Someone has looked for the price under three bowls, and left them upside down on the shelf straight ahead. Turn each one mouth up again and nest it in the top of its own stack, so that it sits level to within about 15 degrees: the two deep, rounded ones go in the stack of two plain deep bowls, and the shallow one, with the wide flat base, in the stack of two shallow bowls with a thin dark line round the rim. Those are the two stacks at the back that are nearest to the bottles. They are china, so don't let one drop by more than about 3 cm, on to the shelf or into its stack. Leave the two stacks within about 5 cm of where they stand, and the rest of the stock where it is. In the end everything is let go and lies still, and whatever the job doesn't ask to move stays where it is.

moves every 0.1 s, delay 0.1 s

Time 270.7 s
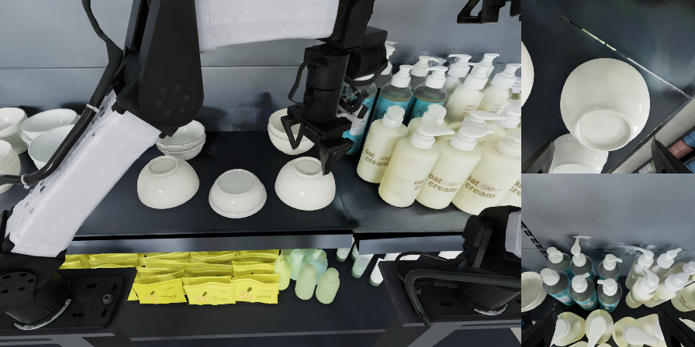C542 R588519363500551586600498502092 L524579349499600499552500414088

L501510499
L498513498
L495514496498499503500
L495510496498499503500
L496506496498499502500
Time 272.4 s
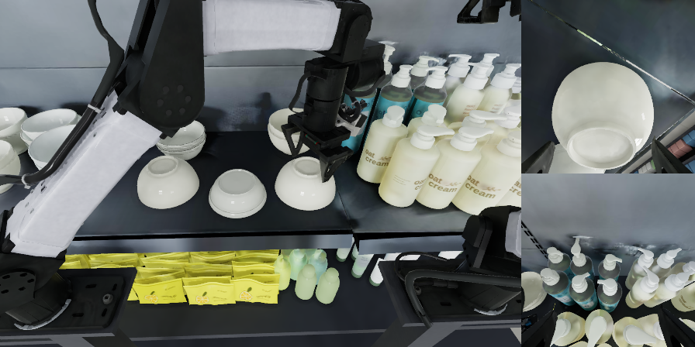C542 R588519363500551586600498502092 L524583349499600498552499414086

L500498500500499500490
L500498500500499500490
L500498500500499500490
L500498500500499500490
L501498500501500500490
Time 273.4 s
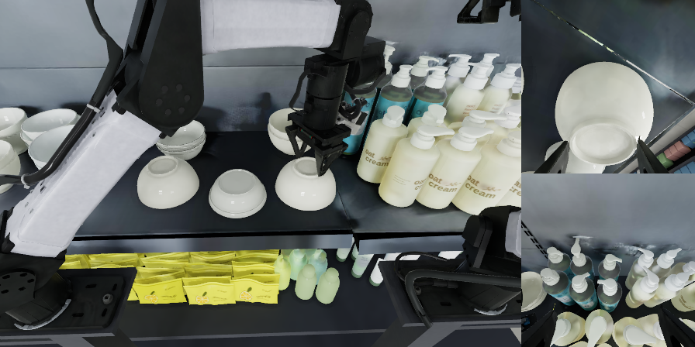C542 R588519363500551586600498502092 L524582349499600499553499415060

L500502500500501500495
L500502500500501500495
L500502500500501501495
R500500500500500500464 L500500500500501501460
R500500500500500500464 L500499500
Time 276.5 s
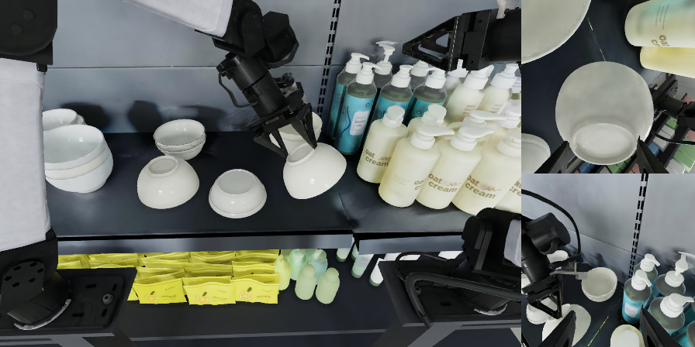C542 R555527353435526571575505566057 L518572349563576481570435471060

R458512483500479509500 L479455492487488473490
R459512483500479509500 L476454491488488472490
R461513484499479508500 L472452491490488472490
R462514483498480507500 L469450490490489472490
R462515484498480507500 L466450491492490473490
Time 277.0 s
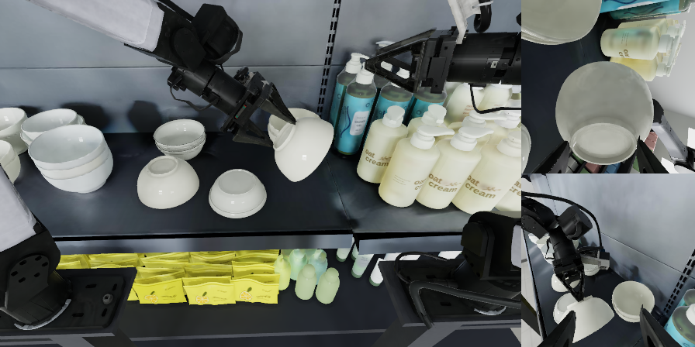C542 R538530348415515551552503585057 L508561350586550492549413490060

R463516485497480506500 L464451491493490474490
R464518485496480506500 L463455491494490476490
R465517485496480505500 L463458491494490477490
R466517485496479504500 L466464491494491480490
R467516485497479504500 L469469492494491482490
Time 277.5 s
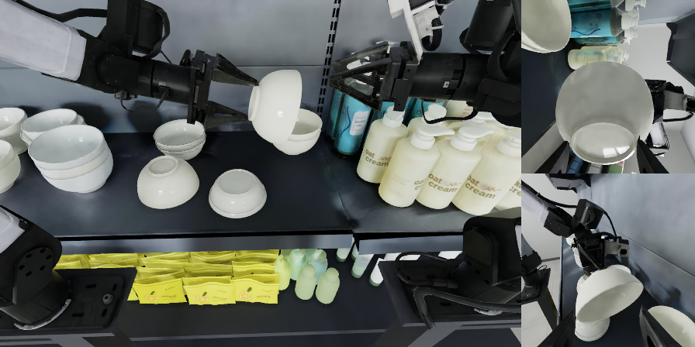C542 R523534343404506527527501596057 L494546351598520510520402497060

R469515485497480503500 L476476493495492485490
R471515485496481502500 L481481494495493488490
R473512488497484502500 L487486495495494491490
R474508489498486502500 L490488496497494492490
R476506491497490501500 L492489498500495494490
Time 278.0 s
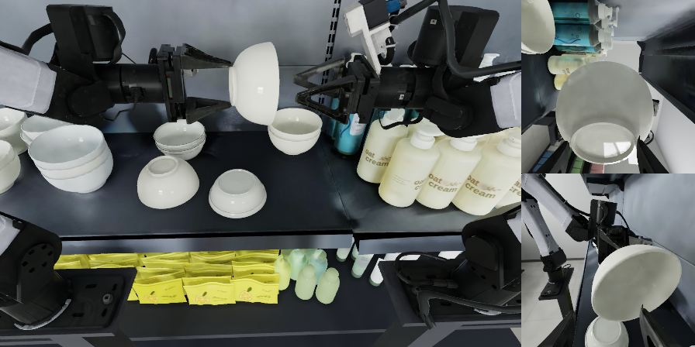C542 R511539340400501504504500600057 L488541350598505518505400503060

R476503494498492501500 L493491500501495496490
R478497498499495501500 L494491501502495497490
R479494501500497501500 L494490501504495497490
R484491503 L495489501504496497490
R487491505 L495490501505496498490
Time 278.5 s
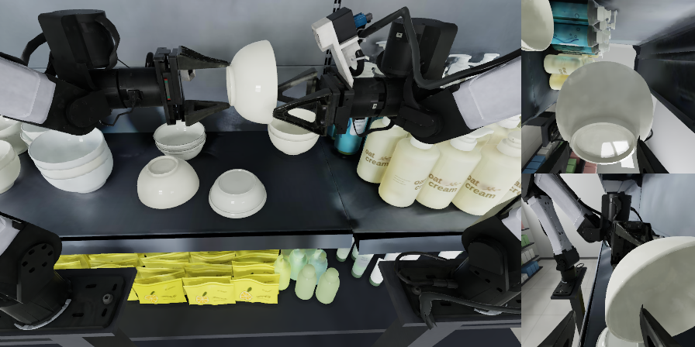C542 R504541337400502495495502600057 L487541350598503520502400507060

R491492505 L495490500505497498490
R494492505 L495490500505497498490
R496492505 L495490500505497498490
R496492504 L496490500505497499490
R496492504 L496490500505497499490
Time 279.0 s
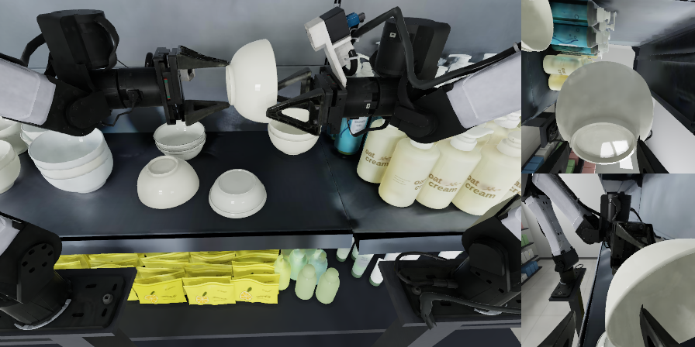C542 R502541337400502496496502600057 L487541350598503521502400507060

R496492504 L495490500506497499490
R496492504 L496489500506498498490
R496492504 L496490500506498498490
R497493503 L496490500506498499490
R498496501 L496492500505498499490
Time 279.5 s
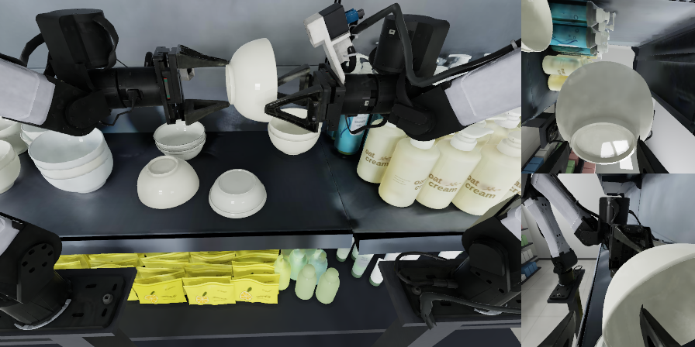C542 R501540338400501496496501600057 L487540350598503521501400507060

R499498501 L496491500505498499490
L496491500506498499490
L496491500506498499490
L496490500506498499490
L496490500506498499490
L496490500506498499490
L496490500506498499490
L496490500506498499490
L496492500505498499490
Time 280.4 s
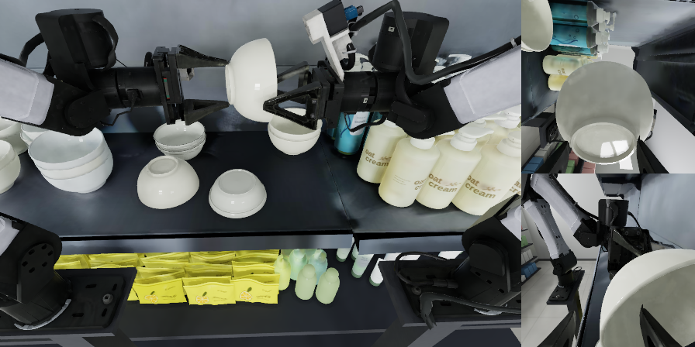C542 R501539338400501496496501600057 L487540350598502522501400506060

L497495501504498499490
L498498501503498499490
hold
hold
hold
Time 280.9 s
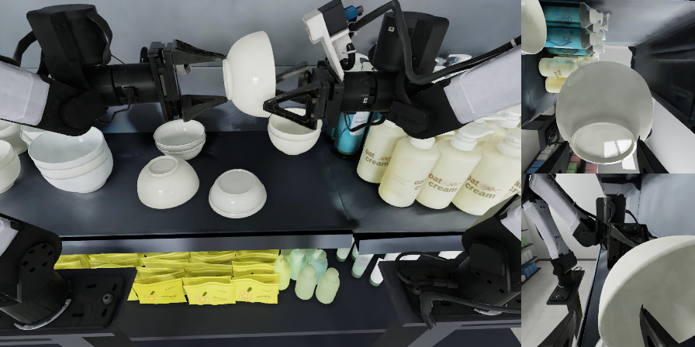C542 R501539338400501496496501600057 L486538349598501522500400503060

R503500499504499502460
R506500498509499504460
R509504496511498505464
R509512495506498502482
R508517496502499499489
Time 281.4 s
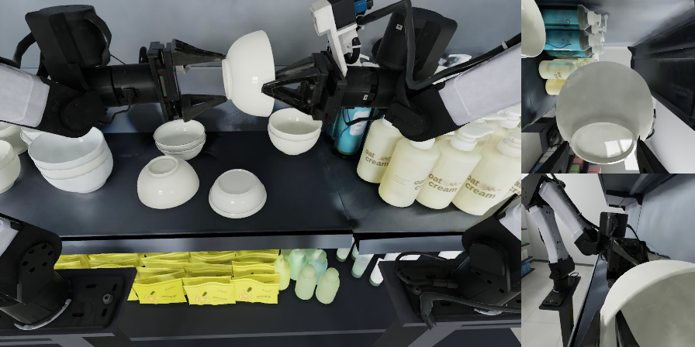C542 R501536338400493494495490599011 L486538349597500523501400498060

R508515497502500498490 L500501501495500500490
R508515498502500497490 L500500500495500500490
R508515498502500497490 L500500501495500499490
R508514498503500498490 L500500501496500499490
R508514498503500498490 L500500501496500499490
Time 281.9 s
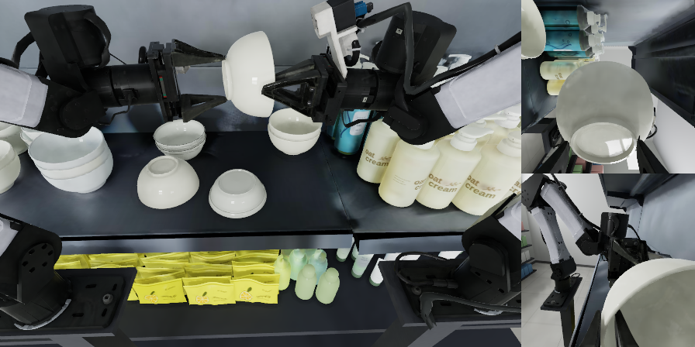C542 R501536338400493494494492599011 L486538349597501523501400498060

R508514498503500498490 L500500501496500499490
R508514498503500498490 L500500501496500499490
R508514498503500498490 L500500501496500499490
R508514498503500497490 L500500501496500499490
R508514498503501497490 L500500501496500499490
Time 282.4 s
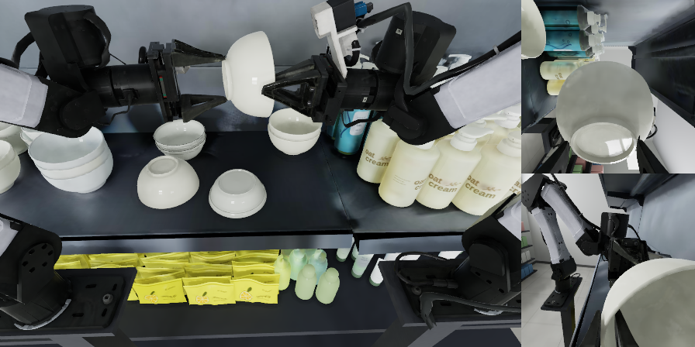C542 R501536338400493493494492600011 L486538349597501523501400499059

R508514498504501498490 L500500501496500499490
R508513498504501498490 L500499502497500500490
R508514498504501498490
R508514498504501498490 L501499502
R508514498504501498490 L501499502
R508514498504501498490 L500499502
R508514498504501498490 L500499502
R508514498504501498490 L501499502
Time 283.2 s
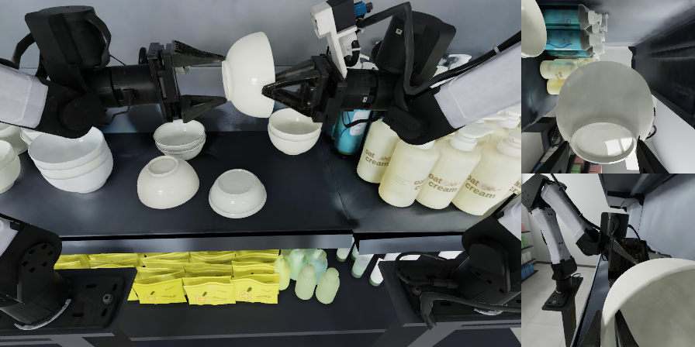C542 R501536337400493493494493600011 L486539349597501523501400500059

R507513499504501498490 L500498502
R506508499505500499495 L500499502499500500460
R501498497504498500495 L501500502503500501479
R500497498502499500495 L502500501505500502489
R500496499 L502500501506500502500
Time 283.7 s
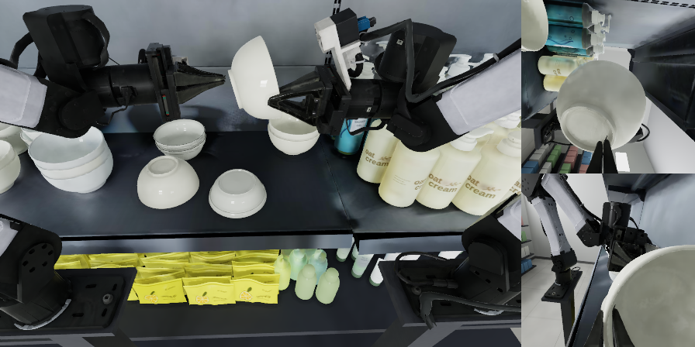C542 R503541337400496493494490599006 L486538349597501523499400508000

R500495499 L502500501507501502500
R500494499 L502500501507501502500
R500494499 L502500500507501502500
R500494499 L502501501507501502500
R500494499 L502501501507501502500
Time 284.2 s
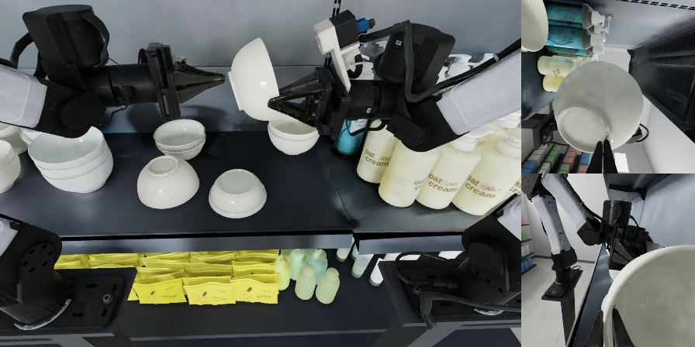C542 R503541337400496493494490599006 L485538349597500524498400508000

R500494499 L502501501507501502500
R500494499 L502502501506501503500
R500494499 L502503501506501503500
R500494499 L502502501506501503500
R500495499 L502501501507501503500
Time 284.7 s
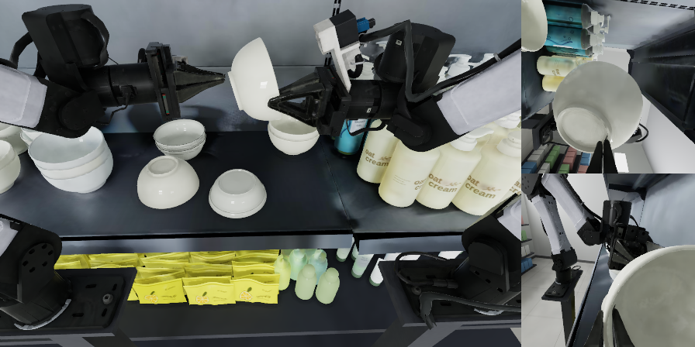C542 R503541337400497493494490599006 L485538349597500524498400508000

R499495499 L502501501507501503500
R499495499 L502500501508501502500
R499495499 L502500501508500502500
R499495500 L502500501507500502500
R499495500 L502502501507501503500
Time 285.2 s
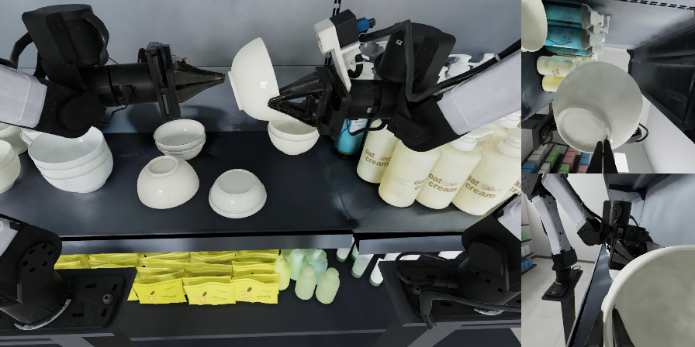C542 R503541337400496493494490599006 L485538349597500524498400508000

R499495500 L502502500507501503500
R499495499 L502502500507501503500
R499495500 L502501501507501503500
R499495500 L501501500507501503540
R499495500 L500501500508501502540
R499495500 L491500498508501502540
R499495500 L483501496508501502540
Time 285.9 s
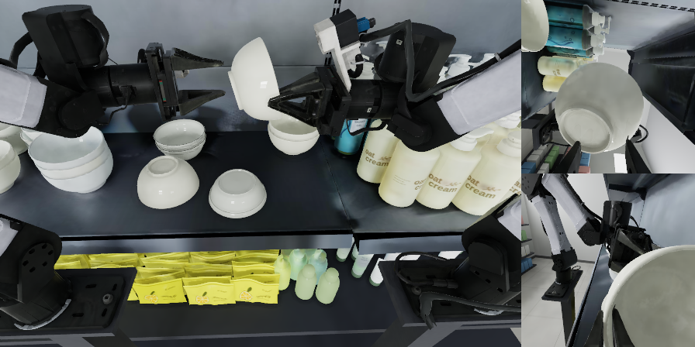C542 R503541337400496493494490599006 L484537350597500525498400508048

R502497501501502498495 L480505492507501506538
R504498503502504496495 L482513488506502510519
R506499511507507492495 L486522490511502517505
R507500520511510489495 L488526494518502523500
R508502529516511486495 L490524500526505528500
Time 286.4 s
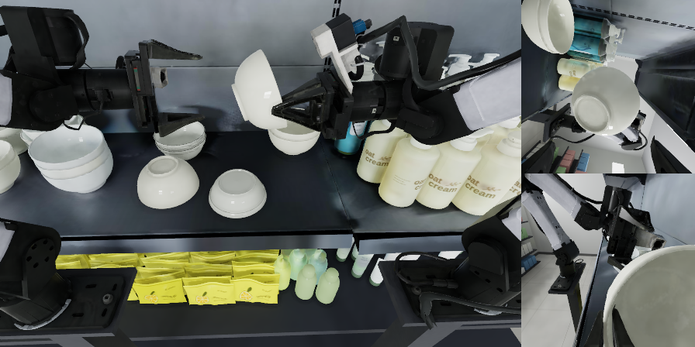C542 R505545337400509497497499600006 L476547348595517528511403522087

R508501534520510484495 L491518506533507531500
R509502537522508481495 L489515509534512533500
R510503537523505479495 L486518510530515535500
R510503538522502477495 L483517511527518536500
R511507539519499475495 L480515511525521537500
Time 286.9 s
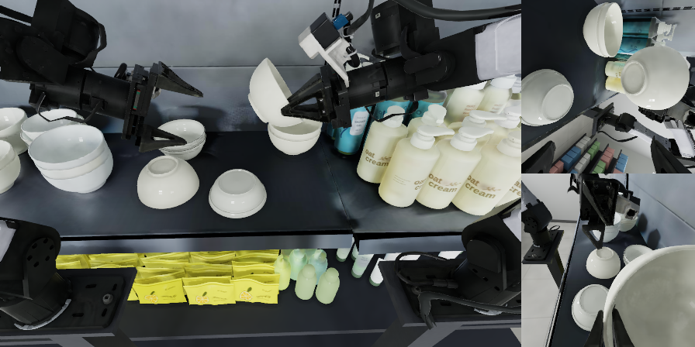C542 R510550348409539510506488599006 L470556347584550522549413510087

R512507538516497474495 L478514511522522537500
R512506538515496473495 L477515510518524537500
R512504536513495473495 L477516508513524537500
R512505536510494472495 L477516507510524537500
R512507534507494472495 L477517506506524537500
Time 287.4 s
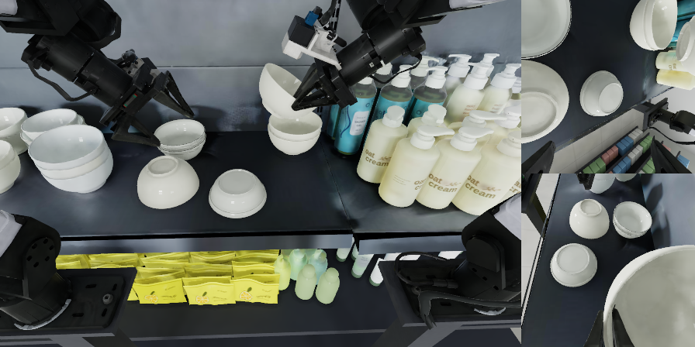C542 R516554359431571511496481598006 L460562348558581512582443494087

R511510533505494472495 L476518506504523538500
R510512528504495473495 L478520506502522536500
R508513525502496475495 L479519505500520534500
R504514518501496478495 L483517504499518529500
R502515515501497482495 L487515504499516524500
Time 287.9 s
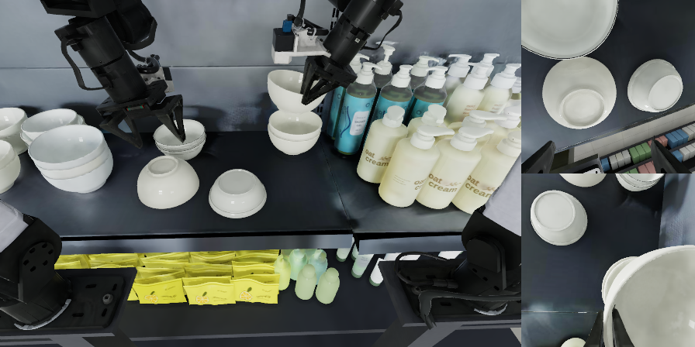C542 R521557368457590509486484598006 L453569348524597502596477483087

R501515510500498486495 L491512503499515519500
R500513506500498489495 L494510502499514515500
R499511504499498492495 L497507502499513511500
R498509503499498494495 L499505501499512508500
R497507502499499496495 L501502501498511506500
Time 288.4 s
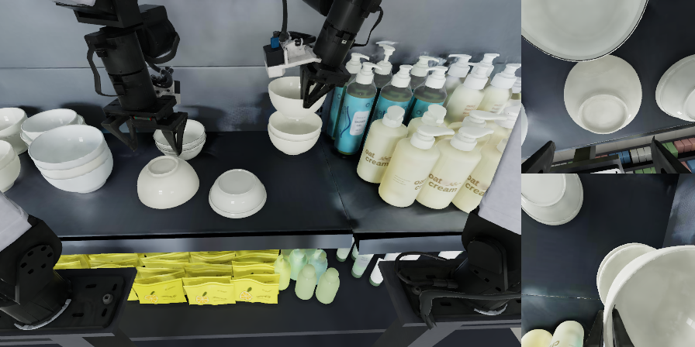C542 R523560371473596508482486597006 L450573349504600500597496477087

R496506501 L502501500498510504500
R495505500 L502501500498510503500
R495505500 L503500499498510502500
R495505500 L503500499498510502500
R495505500 L504500499498510502500
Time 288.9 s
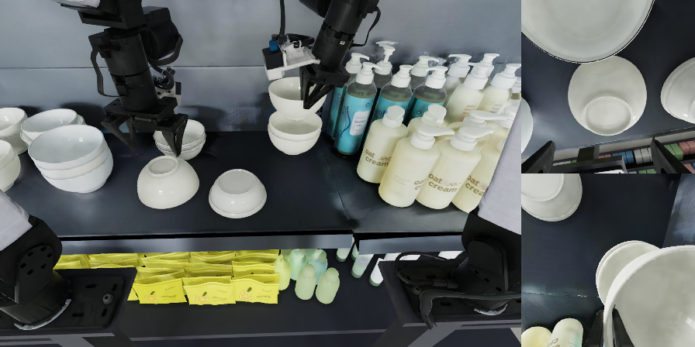C542 R523561371474596509482486597006 L450573349502600500597499476087

R495505500 L504500499498510501500
R496504500 L504500499498510501500
R498502500 L504500499498510501500
L504500499498510501500
L504500499498510501500
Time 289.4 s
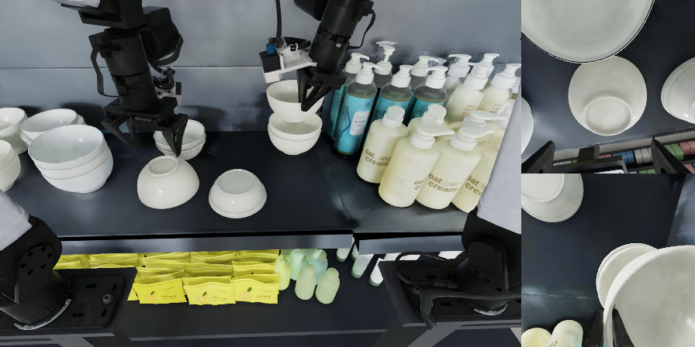C542 R522562371475597508481487597006 L450573349501600500597499476087

L504500499498510501500
L503501499498509501500
L502501499498508501500
L501501499499506501500
L501500500499505500500
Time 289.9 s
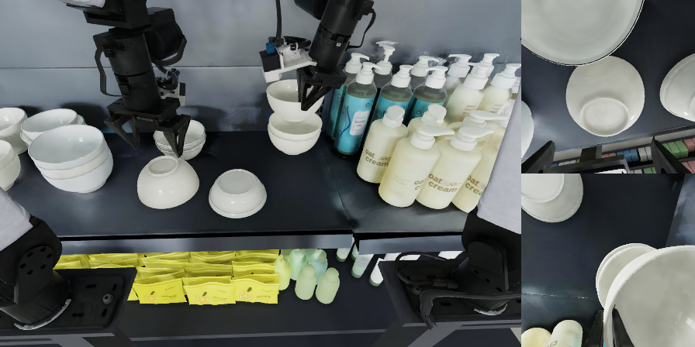C542 R522562371475597508481487597006 L451574350501600499596499472087

L500500499499504500500
R501512499 L500508500500504500500
R503520499501500501495 L500515500500503500500
R505527496 L499520497498503501500
R508523491 L496520491496503502500
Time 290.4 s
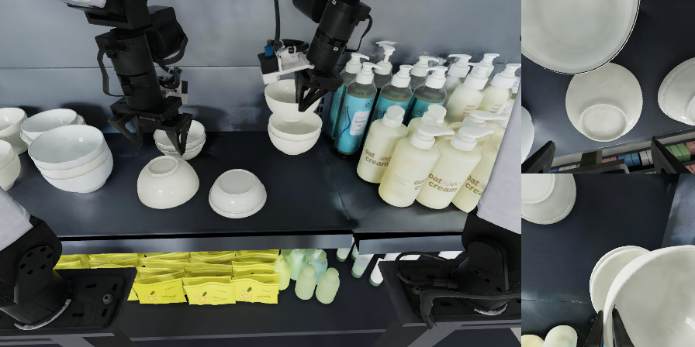C542 R521566372474596509481486597006 L451575351502600502596499471087

R507516492 L496520491496503502500
R504512496 L497518492497503502500
R505513495 L496518491496503502500
R505512494 L496518491496503502500
R505512495 L496517491496503502500
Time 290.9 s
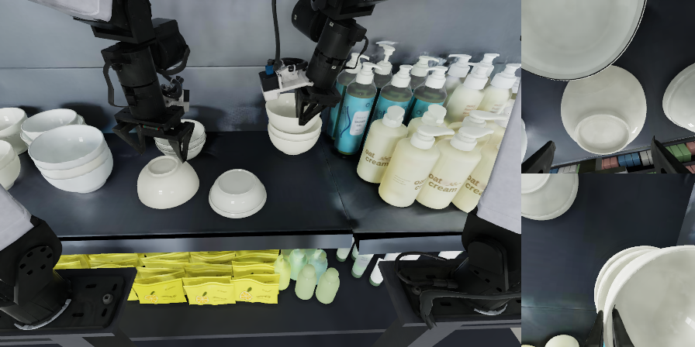C542 R522572372475596509481486597006 L451579351502600501596499471087

R505512495 L496516491496503502500
R505512495 L496516491496503502500
R505512494 L496516491497503502500
R505509494 L496514491497503502500
R505507495 L496512491497503502500
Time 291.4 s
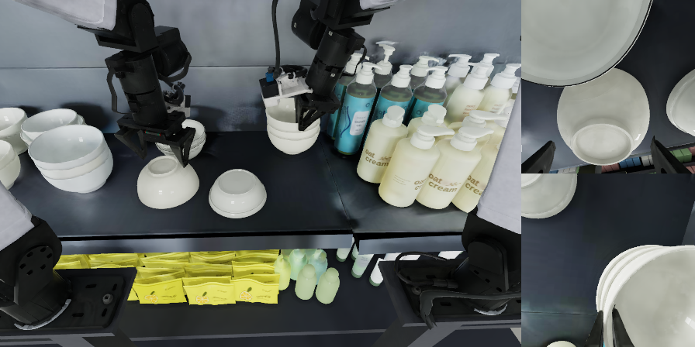C542 R522574372475596509481486597006 L451581351501600501596499471087

R504506495 L496510491497503501500
R504506495 L496510491497503502500
R504506495 L496509491497503502500
R504506495 L497509492497503501500
R505506495 L497509492497503501500
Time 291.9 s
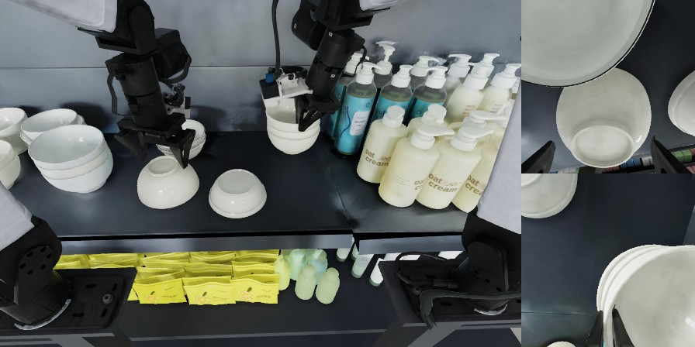C542 R522574372474596509481486597006 L451582351501600501596499471087

R504505495 L497509492497503501500
R503505495 L497509492497503501500
R503505495 L497509491497503501500
R503504495 L497507493497503501500
R503505494 L498504496498502501500
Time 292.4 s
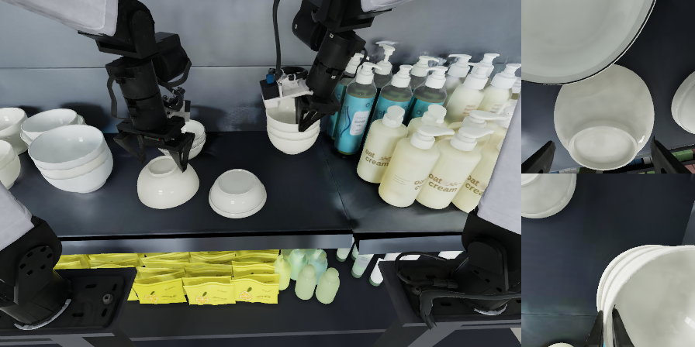C542 R522575372474596510481485597006 L451583350501600500595499470087

R503505494 L499503497
R503505495 L499502497
R503505495 L499502497
R503504495 L499502497
R503505495 L499502497
R503505495 L499502497
R503505494 L499502497
R503505495 L499502497
R503504495 L499502497
R503504495 L500502498
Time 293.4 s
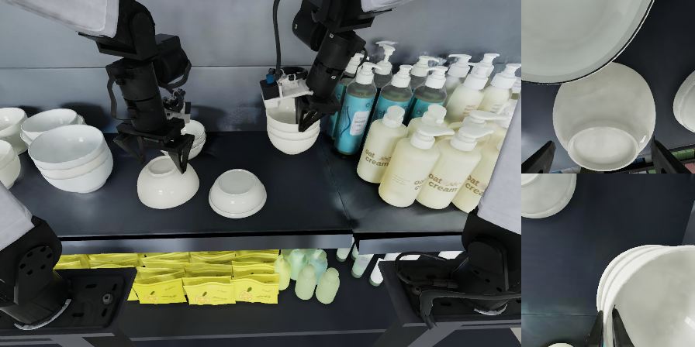C542 R522575372474596510481485597006 L450584349500600499595499469087

R503505495
R503505495
R503505495
R503504495
R503504495498499499540 L500497500500500500495
R503505495498499499540 L499494500500500500495
R502504495498499499536 L500494500500500500490
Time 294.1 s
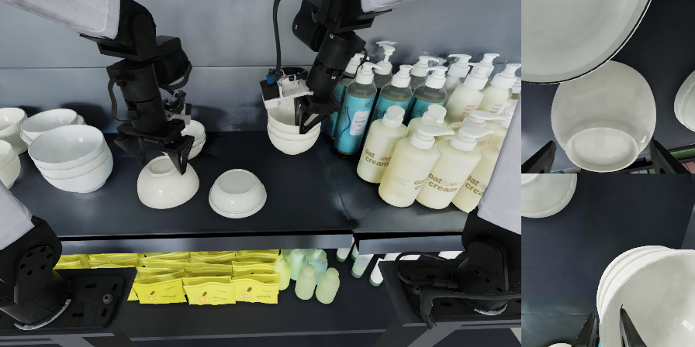C542 R522575371474596510481485597032 L450584349500600498595499468084

R502504495498500499512 L501493503501500499490
R502503496498500499506 L502493505502500499490
R503503496 L501492505502500499490
R503503496 L501492505502500499490
R502503496 L501492504502500499490
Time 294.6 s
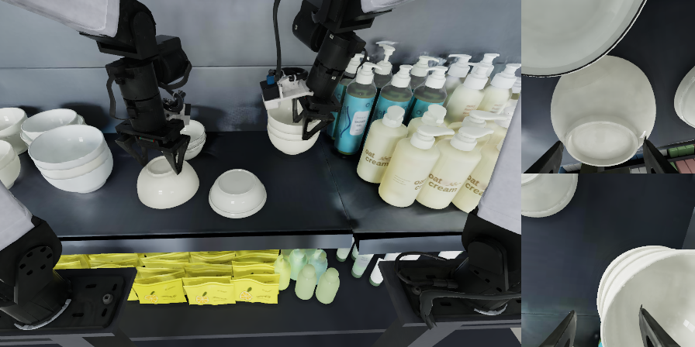C542 R522575371474596510480485597055 L450583348500600497595499468069

R502503496 L501492504502500499490
R503503496 L501492504502500499490
R503503496 L501492504502500499490
R502503496 L501493504502500499490
R502503496 L501494505502500499490
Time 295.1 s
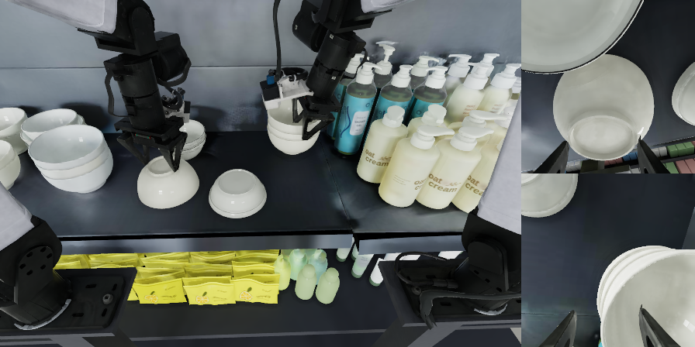C542 R522575371474596510480485597055 L450582348500600497595499468061

R503503496 L501494505502500499495
R503503496 L501494505502500499495
R503503496 L501494505502500499495
R502503496 L501494505502500499505
R502503496 L501494505
R502503496 L501494505
R502503496 L501494505
R502503496 L501494505
R502503497 L501494505
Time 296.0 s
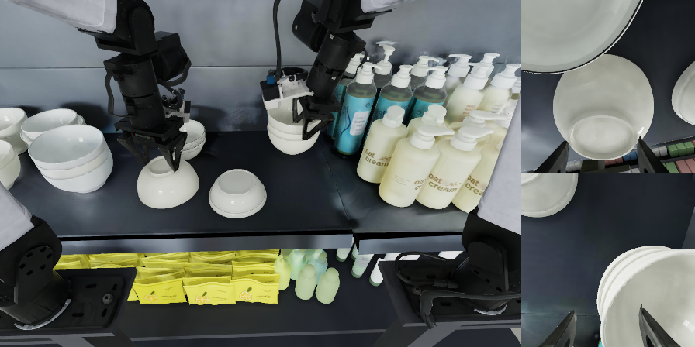C542 R522575371474596510480485597055 L450582348500600497595499468061

R501502498 L502494505
R501501498 L503494505
R501501499 L502495505
R501501499 L502496505
L502496504
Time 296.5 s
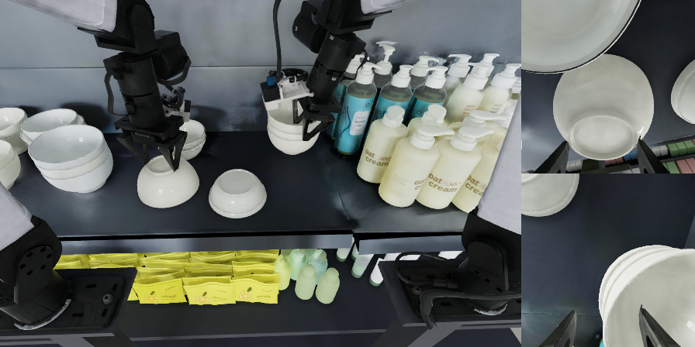C542 R522575371474596509480486597055 L450581349500600497595499467061

L502496504
L502496504
L502496504
L501496504
L501497503
L501498502
L501498502
L501498502
L500498502
L500497501501499500490
L500495501
R500499500 L501492501
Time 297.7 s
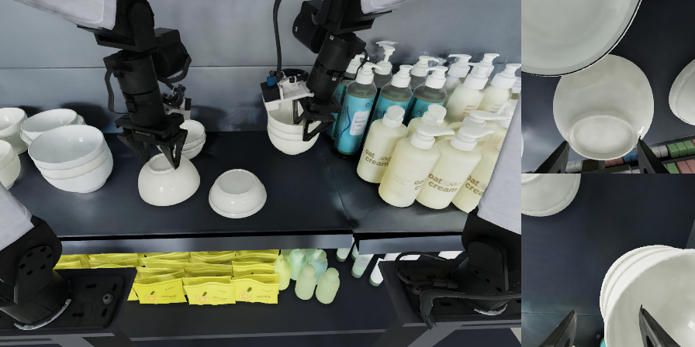C542 R522575371474596509480486597055 L451581349500600498595499467061

R501498499 L501490502
R502494500 L501489503
R502489500 L500489503
R504479501 L500484503
R504469503503500502500 L500480502
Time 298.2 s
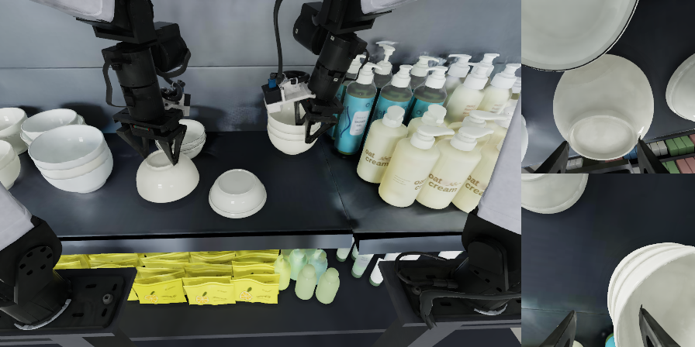C542 R524576367477597504479492598056 L451577349500600496595499467061

R501463507506501507500 L502481502503497495490
R499462509507501512500 L503484502504495491490
R497464504506501517500 L506485496503492485490
R495467498504501519500 L508485490502489480490
R493472490502501521500 L512488482501488476490
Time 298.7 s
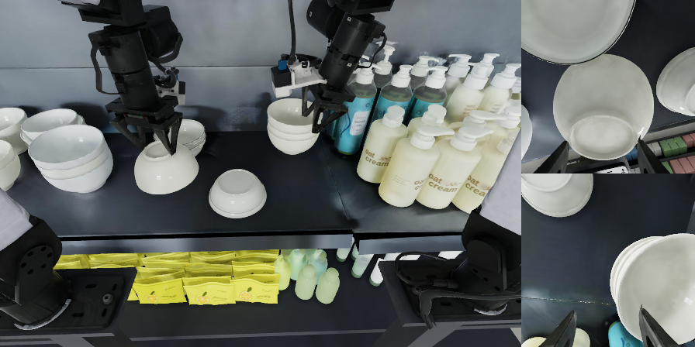C542 R526566367467594506483487598056 L451571349509600500596491472061

R491476486500501521500 L515493475499487474490
R490478484499501522500 L518497471497486472490
R489478483498501522500 L520497471496486471490
R489478482498502522500 L520496471495486471490
R489478482497502523500 L521496472495486470490
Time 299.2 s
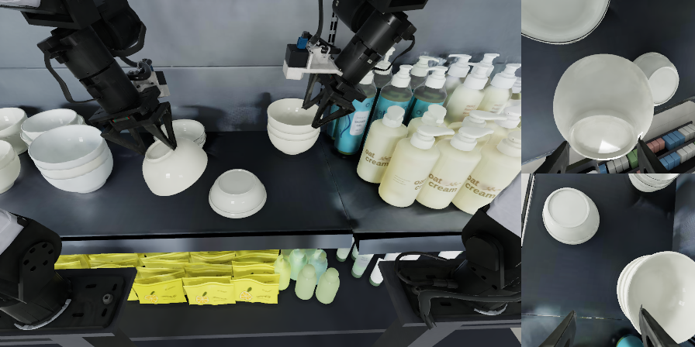C542 R523561361444583506487484598056 L455568342538592508592463486061

R489478482496502523500 L521495474494486469490
R489478482495502522500 L521495474493487469490
R489477482495502522500 L521493476493489469490
R490477481495502522500 L522492478492490469490
R492477481494502522500 L521490481492491470490
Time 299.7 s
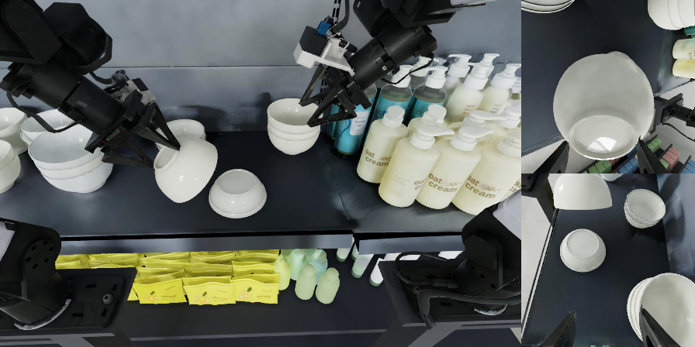C542 R520556355426567505492484598056 L460566336561577516578438499061

R492477480493501522500 L520490482491492470490
R493477481492501522500 L519489485491494472490
R494477480491500521500 L518488487491495473490
R495477480490500521500 L518487489491497475490
R495478480490499521500 L517487490491498476490
